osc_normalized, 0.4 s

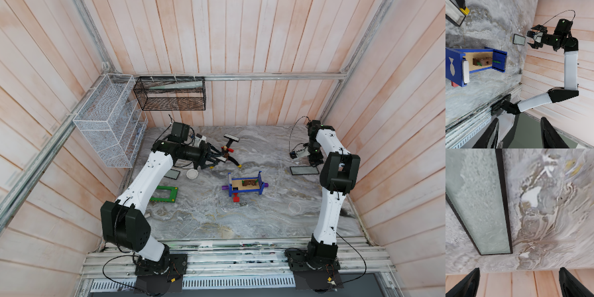R 463 -433 57, 6 -27 -96, 100 2 6, 83. L 323 70 274, 12 -87 -48, 20 -45 87, 44. Camera -117 59 880, 63 -1 -78, -2 -100 0

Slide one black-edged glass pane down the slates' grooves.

[-0.053, 0.005, -0.018, 0.016, 0.057, 0.002, -0.81, 0.000, 0.000, 0.000, 0.000, 0.000, 0.000, 0.04]
